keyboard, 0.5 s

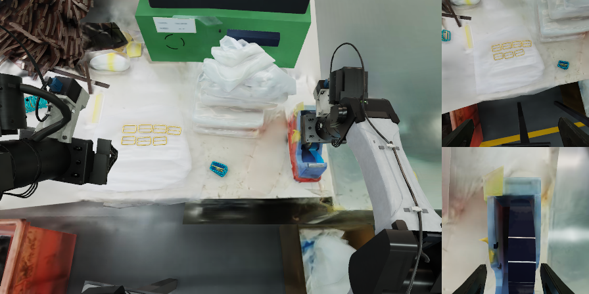R 242 631 308, 0 95 32, 100 0 0, 59. L -230 433 176, 9 88 47, 98 -1 -17, 91. Camera 743, 0 92 39, 100 0 0

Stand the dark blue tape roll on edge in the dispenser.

R> a1 r39 s23 k2
